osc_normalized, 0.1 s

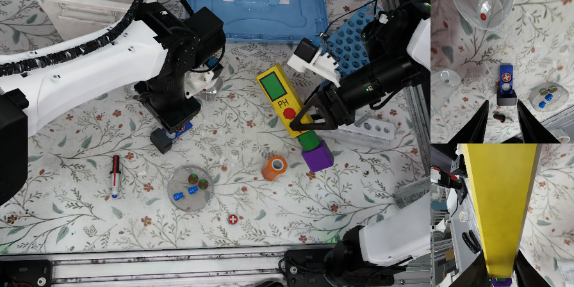R 248 -220 131, -19 68 -71, 66 -45 -61, 35. L 276 8 67, -3 -3 -100, -77 -64 4, 44. Camera -1 3 694, 34 -12 -93, -4 -99 11

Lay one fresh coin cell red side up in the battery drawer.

[0.000, -0.003, 0.002, 0.000, 0.000, 0.000, 1.00, -0.059, 0.029, 0.063, -0.025, -0.001, -0.027, 0.06]
